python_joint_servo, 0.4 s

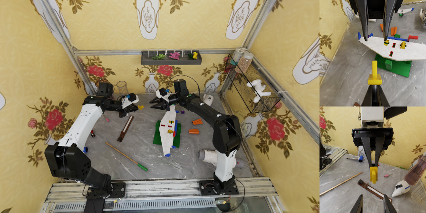R joints 26 112 96 -14 -71 -40, 367 49 297, -15 97 -17, 96 18 20, 29. L joints -6 90 86 -53 48 64, 353 143 284, 29 -78 -56, -95 -19 -23, 8. Camera -109 17 849, 64 -1 -77, -2 -100 0
right.servo_j([0.456, 1.961, 1.671, -0.246, -1.232, -0.707])
right.gripper.move(0.029)
left.servo_j([-0.111, 1.577, 1.498, -0.921, 0.831, 1.118])
left.gripper.move(0.008)

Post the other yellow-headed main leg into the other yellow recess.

right.servo_j([0.515, 1.992, 1.673, -0.128, -1.181, -0.631])
left.gripper.move(0.000)
